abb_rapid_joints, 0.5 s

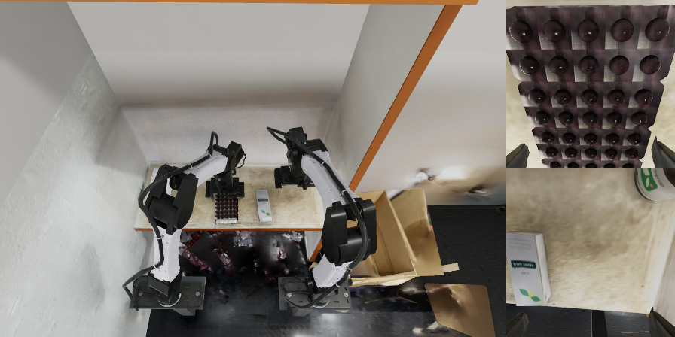R joints 12 94 78 -65 2 8, 325 -163 510, 18 1 -98, 8 -100 1, 91. L joints -25 116 84 -60 1 -28, 330 74 403, -4 2 -100, 4 -100 -2, 91. Camera -159 -25 1310, 57 0 -82, 1 -100 1
T_ROB_R: MoveAbsJ [12.2,93.6,78.4,-64.6,2.2,7.6], vmax, fine, tool0;
T_ROB_R: g_MoveTo 90.9;
T_ROB_L: MoveAbsJ [-25.3,116.4,83.6,-59.8,0.7,-27.6], vmax, fine, tool0;
T_ROB_L: g_MoveTo 91.5;

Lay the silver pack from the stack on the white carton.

T_ROB_R: g_MoveTo 91.7;
T_ROB_L: MoveAbsJ [-25.3,116.3,84.1,-60.0,0.6,-27.6], vmax, fine, tool0;
T_ROB_L: g_MoveTo 71.1;
